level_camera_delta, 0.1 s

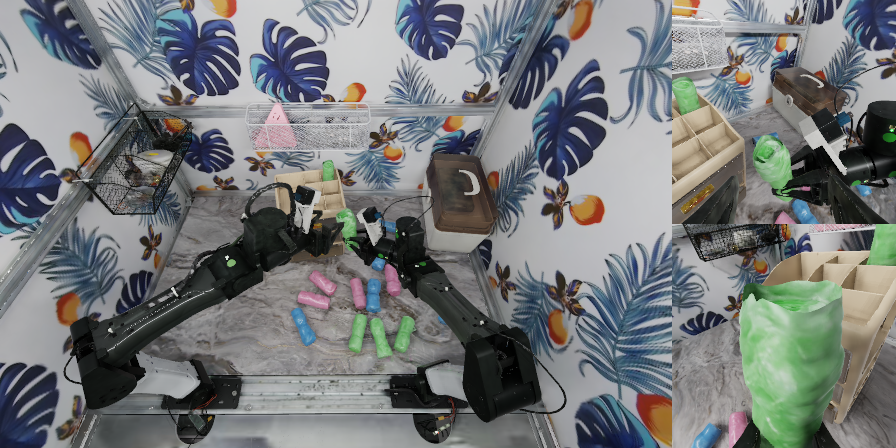R 36 641 463, -82 25 52, 56 16 81, 26. L -19 514 421, 67 24 70, 74 -16 -65, 67. Camera 886, 0 78 62, 100 0 0

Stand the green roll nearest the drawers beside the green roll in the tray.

R496456502520489506474 L495498497501500499501
